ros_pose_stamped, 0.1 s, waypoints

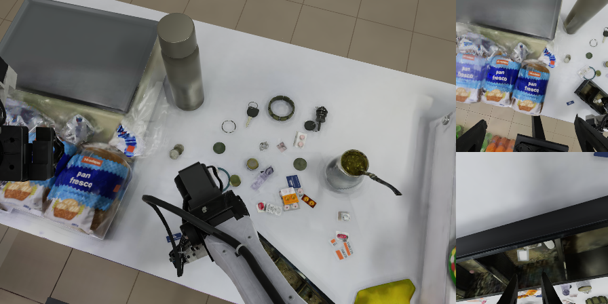R 278 22 43, 18 -10 -98, 68 73 5, 22. L 254 323 309, 42 9 -90, 25 -97 2, 92. Camera 153 -4 782, 35 11 -93, 30 -96 0
right_pose: {position: {x: 0.2781, y: 0.0219, z: 0.0435}, orientation: {x: 0.367, y: 0.924, z: -0.015, w: 0.105}}
right_gripper: {position: 0.0225}
left_pose: {position: {x: 0.2543, y: 0.3228, z: 0.3087}, orientation: {x: -0.967, y: -0.125, z: -0.219, w: 0.020}}
left_gripper: {position: 0.0918}

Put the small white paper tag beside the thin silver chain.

right_pose: {position: {x: 0.2730, y: 0.0154, z: 0.0161}, orientation: {x: 0.368, y: 0.924, z: -0.045, w: 0.092}}
right_gripper: {position: 0.0214}
left_pose: {position: {x: 0.2542, y: 0.3226, z: 0.3090}, orientation: {x: -0.967, y: -0.126, z: -0.219, w: 0.020}}
